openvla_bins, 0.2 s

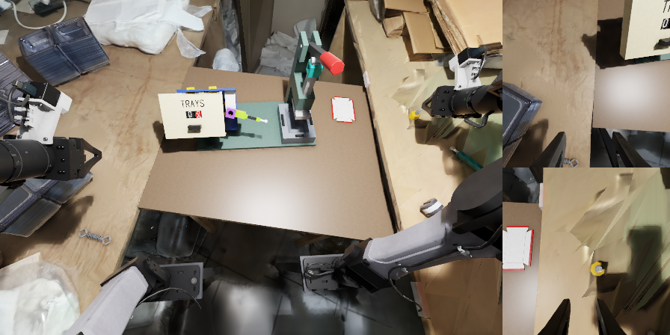R 480 -165 566, 7 -21 98, 100 8 -5, 27. L -326 -26 414, 3 -14 99, 100 8 -2, 45. Camera 599, 1 -41 -91

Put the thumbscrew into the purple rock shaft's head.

131 129 130 128 129 130 75 128 128 128 128 128 128 125
